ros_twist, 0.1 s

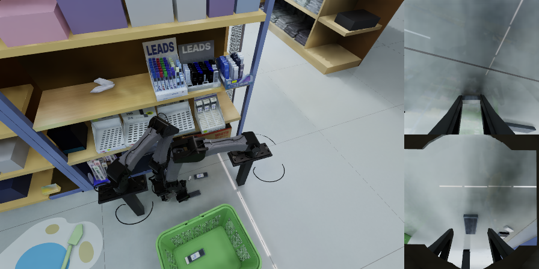R 10 43 46, 2 -26 -97, 100 5 1, 64. L 104 158 15, -9 1 -100, 30 -95 -3, 31. Camera -455 80 1191, 59 -18 -79, -29 -96 0

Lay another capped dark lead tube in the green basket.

right_twist: {linear: {x: 0.001, y: -0.010, z: -0.005}, angular: {x: -0.01, y: -0.02, z: -0.02}}
right_gripper: {position: 0.064}
left_twist: {linear: {x: 0.000, y: 0.000, z: 0.000}, angular: {x: 0.00, y: 0.00, z: 0.00}}
left_gripper: {position: 0.000}
